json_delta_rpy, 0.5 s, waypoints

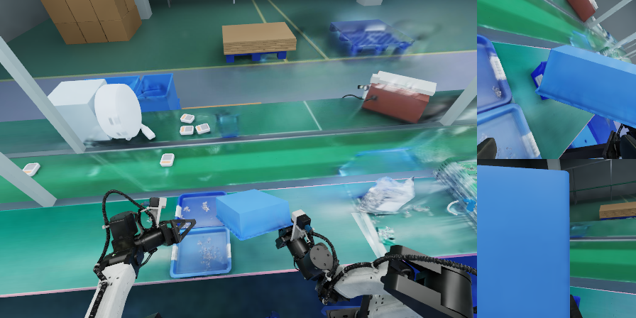R 283 -87 198, 95 32 8, 33 -93 -16, 6. L 282 217 199, 52 -80 -30, -40 -53 75, 93. Camera -54 51 850, 68 -2 -74, -7 -100 -3

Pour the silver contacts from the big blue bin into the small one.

{"right": {"position": {"x": -2.5, "y": -28.0, "z": 50.2}, "rotation": {"roll": 11.2, "pitch": 14.4, "yaw": 1.3}, "grip": 0.00}, "left": {"position": {"x": 0.2, "y": 0.0, "z": 0.1}, "grip": 1.00}}
